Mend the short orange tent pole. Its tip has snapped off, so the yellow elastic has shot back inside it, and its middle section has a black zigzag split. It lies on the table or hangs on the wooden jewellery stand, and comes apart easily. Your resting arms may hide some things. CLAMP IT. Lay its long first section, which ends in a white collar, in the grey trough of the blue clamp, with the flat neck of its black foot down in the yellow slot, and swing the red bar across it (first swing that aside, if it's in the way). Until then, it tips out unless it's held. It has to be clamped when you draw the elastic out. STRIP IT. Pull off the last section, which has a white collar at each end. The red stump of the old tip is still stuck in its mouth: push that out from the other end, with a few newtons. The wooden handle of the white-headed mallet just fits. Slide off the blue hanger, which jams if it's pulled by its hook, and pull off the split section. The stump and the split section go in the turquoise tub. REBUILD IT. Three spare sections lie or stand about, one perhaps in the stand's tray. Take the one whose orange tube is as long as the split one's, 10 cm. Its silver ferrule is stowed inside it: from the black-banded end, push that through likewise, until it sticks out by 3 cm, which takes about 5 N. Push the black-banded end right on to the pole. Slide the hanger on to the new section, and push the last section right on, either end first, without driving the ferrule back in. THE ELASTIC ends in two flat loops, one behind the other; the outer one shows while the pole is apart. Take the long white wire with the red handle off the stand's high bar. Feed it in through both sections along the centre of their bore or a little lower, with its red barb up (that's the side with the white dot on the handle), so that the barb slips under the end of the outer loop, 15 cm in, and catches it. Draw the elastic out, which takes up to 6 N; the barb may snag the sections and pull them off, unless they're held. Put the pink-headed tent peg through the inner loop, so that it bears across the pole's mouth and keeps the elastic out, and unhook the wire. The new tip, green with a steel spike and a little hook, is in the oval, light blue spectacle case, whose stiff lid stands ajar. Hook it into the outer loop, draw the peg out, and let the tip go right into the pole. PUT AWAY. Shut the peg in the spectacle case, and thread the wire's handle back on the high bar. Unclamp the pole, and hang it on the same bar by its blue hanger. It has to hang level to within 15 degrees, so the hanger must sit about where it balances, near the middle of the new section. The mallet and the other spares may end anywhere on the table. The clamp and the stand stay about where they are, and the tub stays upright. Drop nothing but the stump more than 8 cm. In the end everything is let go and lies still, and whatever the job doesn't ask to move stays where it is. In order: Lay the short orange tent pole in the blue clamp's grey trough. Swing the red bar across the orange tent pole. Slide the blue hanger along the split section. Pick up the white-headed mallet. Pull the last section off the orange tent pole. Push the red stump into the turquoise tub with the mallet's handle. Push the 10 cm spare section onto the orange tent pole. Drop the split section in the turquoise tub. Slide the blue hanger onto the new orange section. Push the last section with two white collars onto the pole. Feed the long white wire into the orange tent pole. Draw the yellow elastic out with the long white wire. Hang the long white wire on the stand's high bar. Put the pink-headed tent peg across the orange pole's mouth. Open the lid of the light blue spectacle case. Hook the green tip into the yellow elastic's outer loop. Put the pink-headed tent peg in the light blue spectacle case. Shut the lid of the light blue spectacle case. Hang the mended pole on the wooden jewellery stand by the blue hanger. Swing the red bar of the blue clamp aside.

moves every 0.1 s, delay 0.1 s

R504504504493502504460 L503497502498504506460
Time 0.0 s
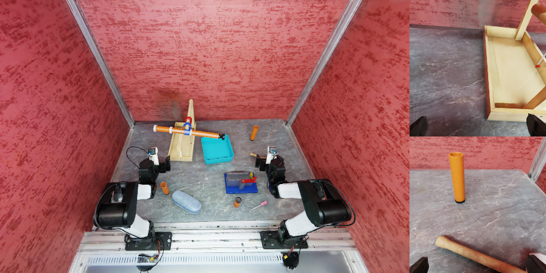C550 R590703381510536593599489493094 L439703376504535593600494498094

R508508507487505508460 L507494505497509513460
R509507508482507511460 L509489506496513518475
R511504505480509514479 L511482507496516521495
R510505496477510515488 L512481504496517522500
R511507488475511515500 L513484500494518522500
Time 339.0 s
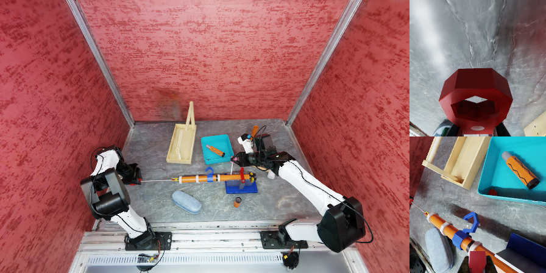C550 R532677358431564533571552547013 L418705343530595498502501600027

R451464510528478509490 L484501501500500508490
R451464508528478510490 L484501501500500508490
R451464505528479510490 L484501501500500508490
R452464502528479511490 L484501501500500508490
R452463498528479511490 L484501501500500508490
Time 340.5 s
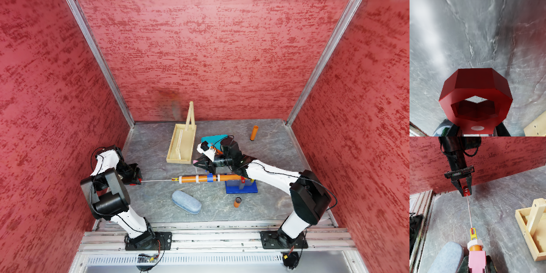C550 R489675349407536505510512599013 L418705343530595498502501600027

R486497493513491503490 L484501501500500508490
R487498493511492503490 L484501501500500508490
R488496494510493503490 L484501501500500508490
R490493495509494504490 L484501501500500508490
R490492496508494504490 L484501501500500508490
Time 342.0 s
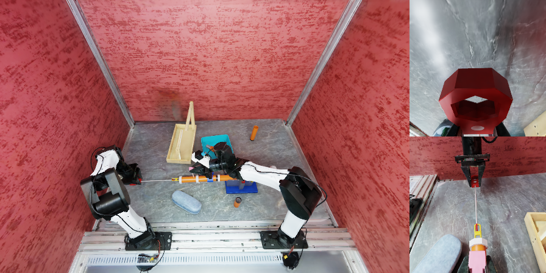C550 R484682345408539499499500600013 L418705343530595498502501600027

R496490500503498504490 L484501501500500508490
R497493500502499503490 L484501501500500508490
R499496500 L484501501500500508490
R500499501 L484501501500500508490
R500500500 L484501501500500508490
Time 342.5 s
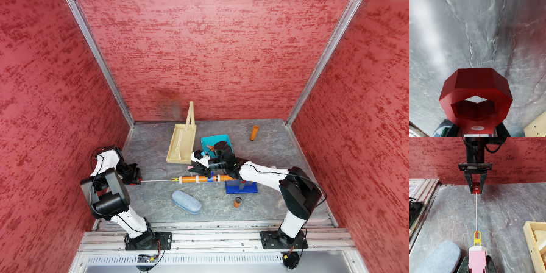C550 R483679345406535498497497600013 L418705343530595498502501600027

L484501501500500508490
L484501501500500508490
R492499502499501501490 L482501501500500508490
R483497503499502503490 L481501501500500508490
R476498503499501504490 L480501501500500508490
R475500503499502504490 L479501501500500508490
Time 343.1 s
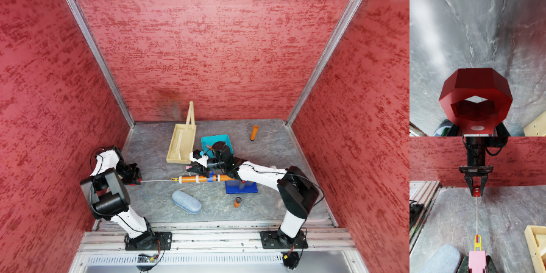C550 R479679345406533497495497600013 L418704343530595498502501600027

R476501504499502504490 L479501501499500508490
R477500504500503504490 L479501501499500508490
R477500504500503504490 L480501501499500509490
R479500504500502503490 L481502501499500508490
R485500505500503503490 L482502501500500508490
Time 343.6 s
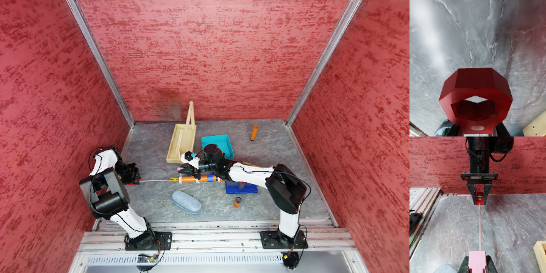C550 R469680344404529495494497600013 L417704343530595498502501600027

R491503506500503502490 L483502501500500508490
R494506505500503501490 L483501501500500508490
R495507505 L484501501500500508490
R495509504 L484501501500500508490
R496508504499502499490 L484501501500500508490
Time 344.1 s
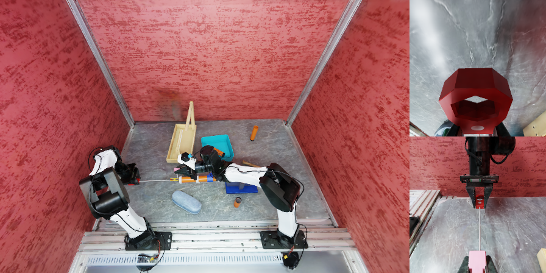C550 R466682344404528495494497600013 L416704343530595498503501600027

R496508504 L484501501500500508490
R497508503 L484501501500500508490
R498507503 L484501501500500508490
R499505503 L483501501500500508490
R500504503 L484501501500500508490
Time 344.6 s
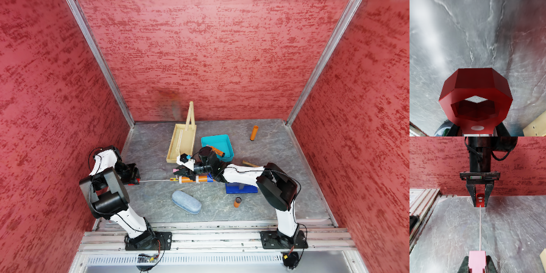C550 R465684344404528495494497600013 L416704343530595498503501600027

R500503504499503499490 L484501501500500508490
R500503504499503499490 L484501501500500508490
R500504503 L484501501500500508490
R500503502 L484501501500500508490
R500503501 L484501501500500508490
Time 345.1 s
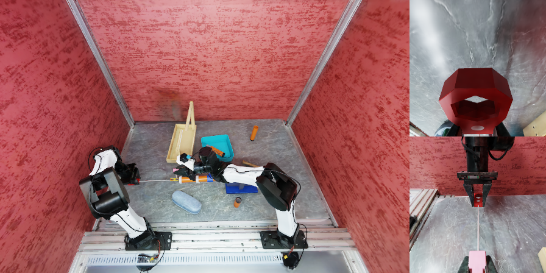C550 R465685345404528497496497600013 L416704343530595498503501600027

L484501501500500508490
L484501501500500508490
L484501501500500508490
L484501501500500508490
R500504499 L484501501500500508490
R500507498 L484501501500500508490
R500509498 L484501501500500508490
R501511498 L484501501500500508490
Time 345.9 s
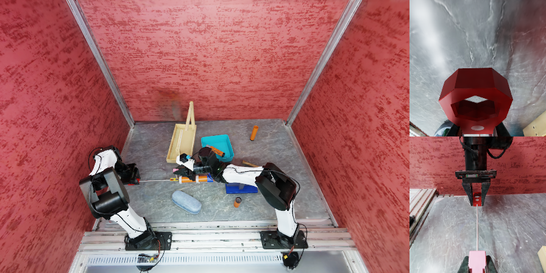C550 R464685345404528497496497600013 L416704343530595498503501600027

R502513499 L484501501500500508490
R502515499 L484501501500500508490
R502516499 L484501501500500508490
R502516499 L484501501500500508490
R502515499 L484501501500500508490
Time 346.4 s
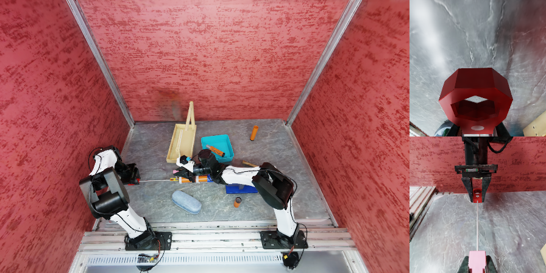C550 R464690345404528497496498600013 L416704343530595498503501600027

R502510499 L484501501500500508490
R502509499 L484501501500500508490
R502509499 L484501501500500508490
R502512499 L484501501500500508490
R502514499 L484501501500500508490
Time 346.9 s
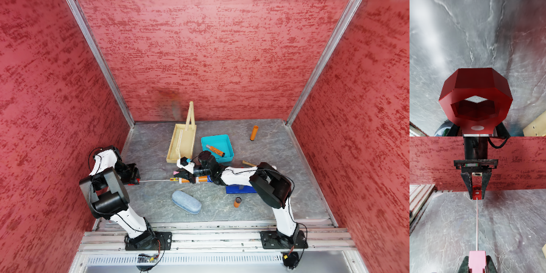C550 R464693345404528497496497600013 L416704343530595498503501600027

R502512499 L484501501500500508490
R502507499 L484501501500500508490
R502504499 L484501501500500508490
R502503499 L484501501500500508490
R502504499 L484501501500500508490
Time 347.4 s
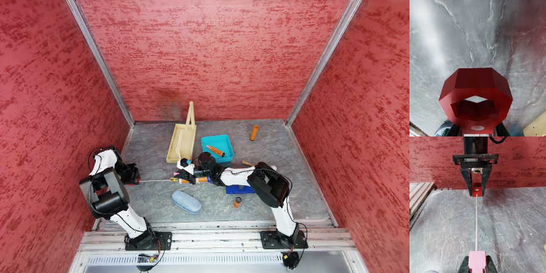C550 R464694345404528497496497600013 L416704343530595498503501600027

R503504499 L484501501500500508490
R502504499 L484501501500500508490
R502503499 L484501501500500508490
L484501501500500508490
L484501501500500508490
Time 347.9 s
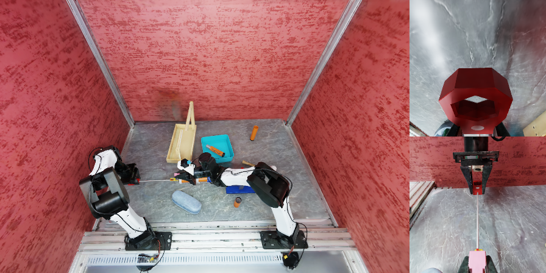C550 R465696344404529497496498600013 L416704343530595498503501600027

L484501501500500508490
L484501501500500508490
L484501501500500508490
R503499502 L484501501500500508490
R505499503 L484501501500500508490
R507499503 L489502501500500507490
R507497501 L495502501500501506490
R506496502 L500502501499500505490
R504493501 L505502500499500504490
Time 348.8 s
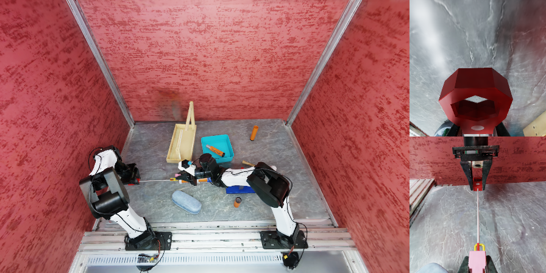C550 R466698344405530497497499600013 L417704343530595498503501600027

R502491501 L507503499500500504490
R502490500 L507502498500499503490
R502490500 L505501499501499503490
R502490500 L504499500502499503490
R501490500 L506498499
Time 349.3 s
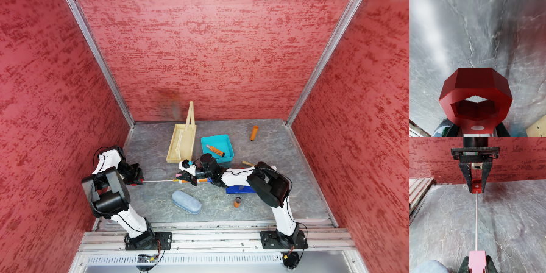C550 R467698345405530497497500600013 L420706343531595496503503600027

R500490499 L508498499501500502490
R500490499 L509499499
R500491499 L507499498
R499493499 L506499497
R499494499 L505499496
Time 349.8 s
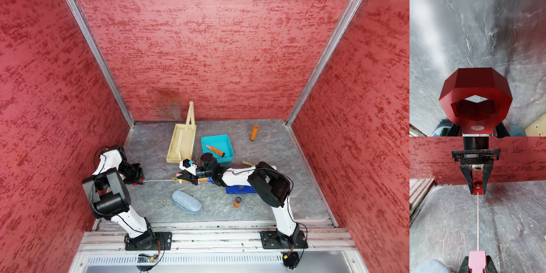C550 R467697345405530497496499600013 L421706344530595497503502600027

R499495499 L505499496
R499495500 L505499497
R499496500 L505498497
R499499501 L507498498
L506498498
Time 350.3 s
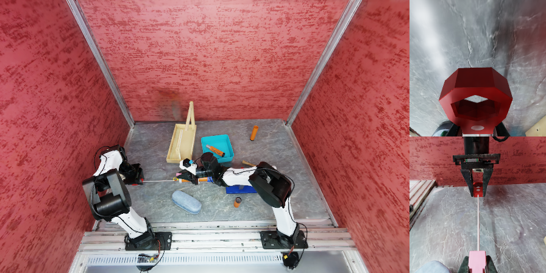C550 R467696345404529496496499600013 L421706343527596498503501600027

L505499498499500497490
L504499498
L503500498
L503500498
L503500498
L502500499
hold
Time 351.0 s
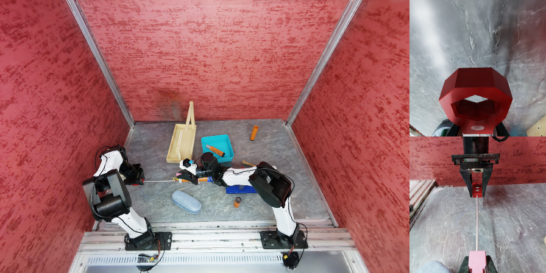C550 R467696345404529496496499600013 L422705343529596497502502600027

hold
hold
hold
hold
R499501501500501500524 L497503499
R499501501500501500524 L495506498499500501490
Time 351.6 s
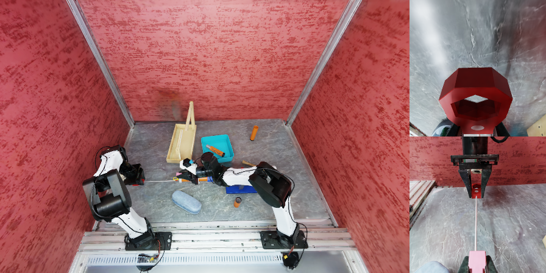C550 R467695345404528497496498600016 L422705343529596497502502600027

R508499501500501500519 L489503497499501503490
R517502500498501498500 L482499497498500505490
R526502499497501497500 L477493496498500508490
R532501498497500497500 L475486497498500509490
R538498498497499497500 L475479499499501511490
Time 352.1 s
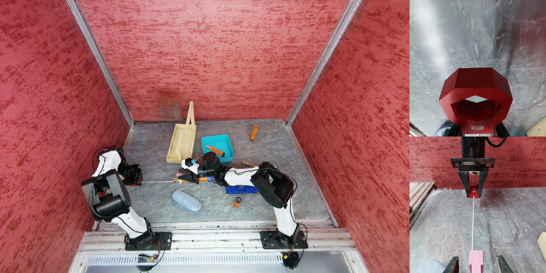C550 R471693346404526499498496600035 L418704342526596497502503600027

R542499496497498497500 L475474499499501513490
R546500494497498497500 L482473511503507514490
R549501493496498496500 L488472523508514514490
R535506491496497496500 L492479521507513511490
R535506490495497495500 L496479525509515512490
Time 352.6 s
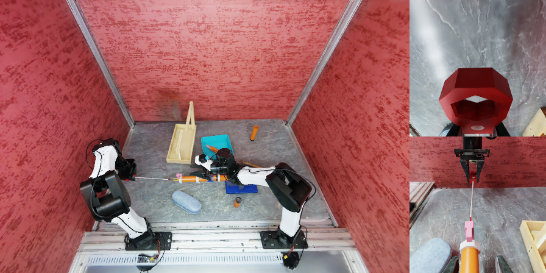C550 R487687349403524502500493600035 L414695347514599500510498599027

R538508489494496495500 L497478527509515513490
R533512488493497494500 L497482523508512511490
R537509491493497495500 L498479527510513512490
R539509489493497495500 L499478529511514513490
R532513487492497495500 L497480526510512512490
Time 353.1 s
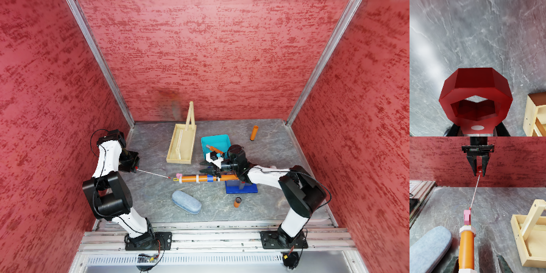C550 R499684349403525501499491600035 L416690354506600505527493596027

R522513488492497495500 L501477531512514513490
R509516487492497495500 L503476532514514514490
R505518486491497495500 L509472536516517515490
R505517488492497496500 L514469539518518516490
R505516488492497496500 L517466538520518516490
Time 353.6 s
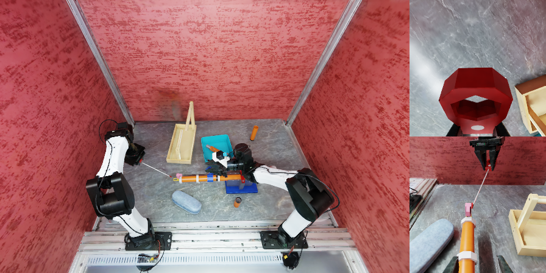C550 R503684349403525501499492600035 L422685362498599515547488588027

R504514490493498496500 L519464537522517517490
R503510493494499497500 L523463535523517517490
R502505496497500499500 L525463535523516517490
R501501498 L514471527519511513490
L516473525518510512490
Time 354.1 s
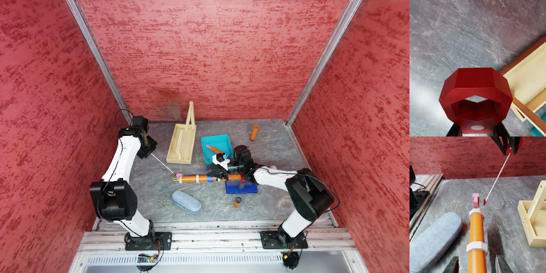C550 R505688346404529497497499600035 L435677371491594533569482570027

R499497501 L520473524519510513490
R499497501 L515476521517508511490
R499497501 L523473521519510511490
R499498501 L523471521520510512490
R499498501 L517473519518507511490
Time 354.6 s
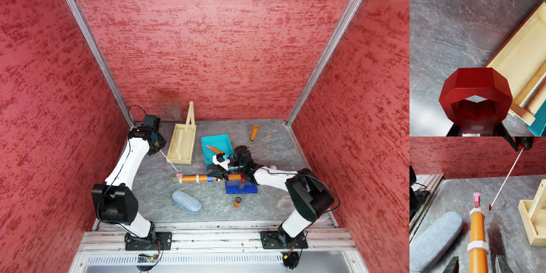C550 R505688346404529497497499600035 L444674374487588545580483558027

R499498501 L524470519520509510490
L525469519522510511490
L519471517520507509490
L525468517522509509490
L527465519524509509490
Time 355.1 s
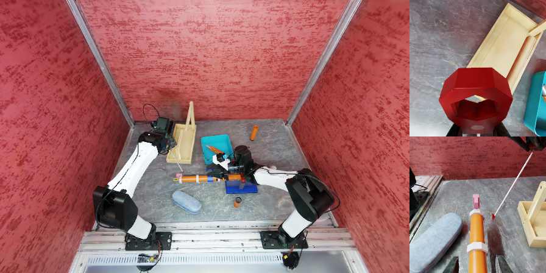C550 R505687347404528498497498600035 L456670376487581557590484542027

L519469517522507508490
L523466517523508508490
L524463517526509508490
L528461517529511509490
L532460517530513508490
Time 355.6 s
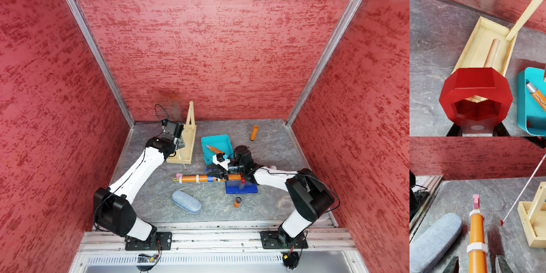C550 R504687346404528497497498600035 L467668377490570571597490524027

L527458519532512507490
L523457521533511506490
L519457520535511505490
L517456519536511504490
L511459517535510503490
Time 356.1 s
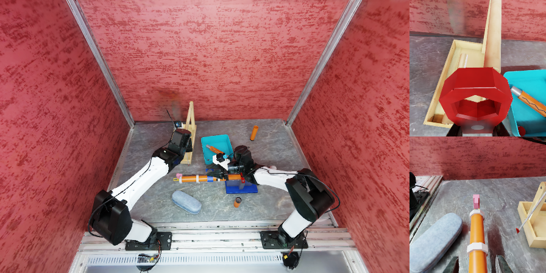C550 R504687346404528497497498600035 L476668380499552586600498502027

L507462515534509503490
L505464513527506500490
L503465512520503497490
L503463512517501495490
L501468511515499494490
